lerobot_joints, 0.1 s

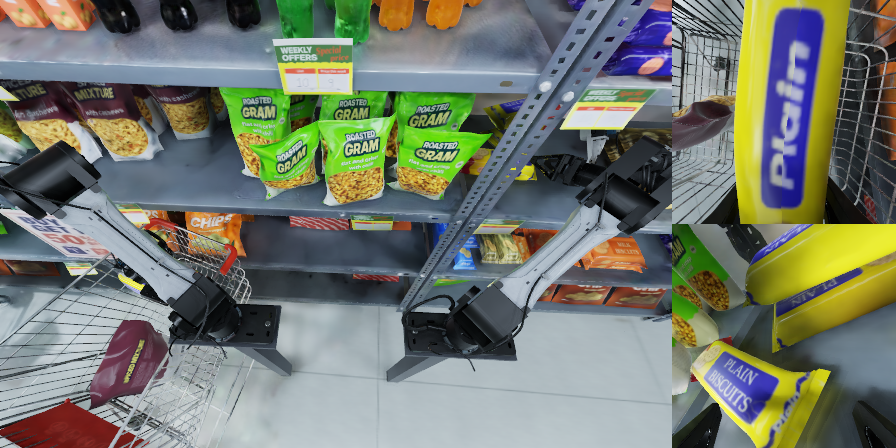R joints -50 153 123 -63 -70 -61, 435 -505 44, 71 62 -34, 40 -75 -52, 94. L joints 56 130 25 32 -11 -19, 117 464 -150, 0 35 -94, 97 -21 -8, 54. Camera -139 3 651, 51 2 -86, 5 -100 0
{"right_j1.pos": -50.2, "right_j2.pos": 152.8, "right_j3.pos": 122.6, "right_j4.pos": -63.5, "right_j5.pos": -69.8, "right_j6.pos": -60.6, "right_grip.pos": 100, "left_j1.pos": 56.2, "left_j2.pos": 129.7, "left_j3.pos": 25.1, "left_j4.pos": 32.2, "left_j5.pos": -11.2, "left_j6.pos": -19.1, "left_grip.pos": 57}

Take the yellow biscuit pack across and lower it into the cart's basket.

{"right_j1.pos": -50.2, "right_j2.pos": 152.9, "right_j3.pos": 122.6, "right_j4.pos": -63.5, "right_j5.pos": -69.8, "right_j6.pos": -60.6, "right_grip.pos": 100, "left_j1.pos": 60.7, "left_j2.pos": 142.9, "left_j3.pos": 30.7, "left_j4.pos": 34.8, "left_j5.pos": -6.4, "left_j6.pos": -20.0, "left_grip.pos": 46}
